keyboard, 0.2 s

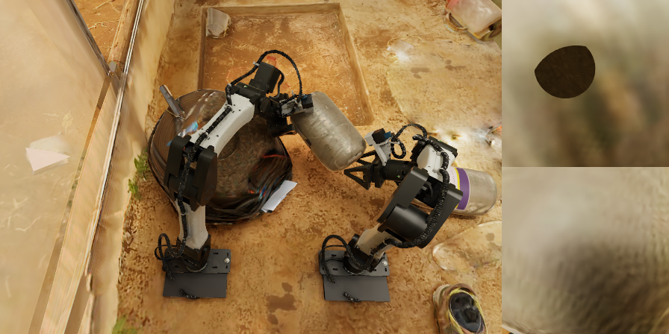R 281 786 433, -79 46 40, 58 36 73, 78. L 109 758 571, 64 74 20, 9 19 -98, 69. Camera 957, -2 88 48, 100 2 0

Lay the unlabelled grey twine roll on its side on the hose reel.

R> a23 r25 w19 i1 q5 x1 L> a29 r24 w4 q4 x1
